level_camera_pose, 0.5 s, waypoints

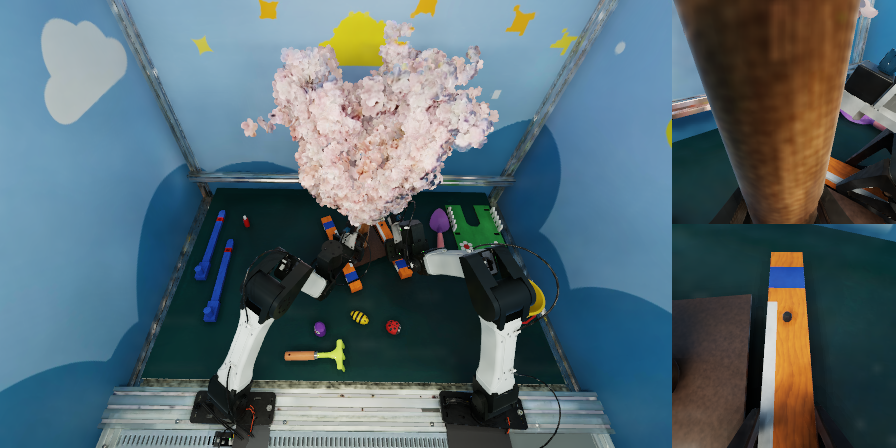R 199 841 616, -22 65 73, 95 -1 30, 36. L 89 761 604, 56 1 83, 83 1 -56, 33. Camera 870, 1 77 64, 100 -1 0
R550710404478565573595499530036 L522690401556501583583501444033

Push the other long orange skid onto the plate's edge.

R549710407473564572593499536000 L522686400556492582583500444000
